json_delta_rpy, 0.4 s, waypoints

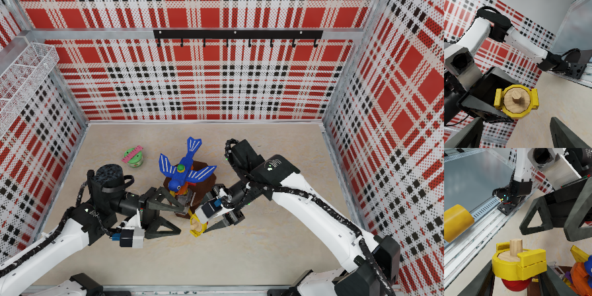R 136 -20 279, -34 79 -52, 80 53 28, 45. L 137 40 286, -31 -95 -4, -43 18 -89, 68. Camera -124 -61 876, 64 -1 -77, -1 -100 1

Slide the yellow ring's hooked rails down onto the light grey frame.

{"right": {"position": {"x": 3.3, "y": 9.3, "z": -9.3}, "rotation": {"roll": 1.4, "pitch": 9.3, "yaw": -10.0}, "grip": 0.00}, "left": {"position": {"x": 10.4, "y": 10.6, "z": 3.1}, "rotation": {"roll": 4.9, "pitch": 14.2, "yaw": 5.6}}}
